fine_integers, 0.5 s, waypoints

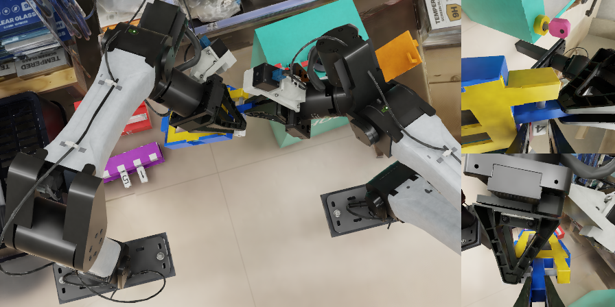R 191 -46 345, 23 83 -51, 95 -31 -9, 14. L 172 -14 335, -48 -66 -58, -12 -61 78, 21. Camera -8 36 1157, 16 -4 -99, -23 -97 0
19104,-4647,34496,-18823,-12929,-9925,1388,17177,-1441,33483,22012,-4017,-4933,2145

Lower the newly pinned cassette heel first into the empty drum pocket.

19202,-4735,34376,-18985,-12889,-9972,0,19424,974,35534,22022,-4694,-3974,2054
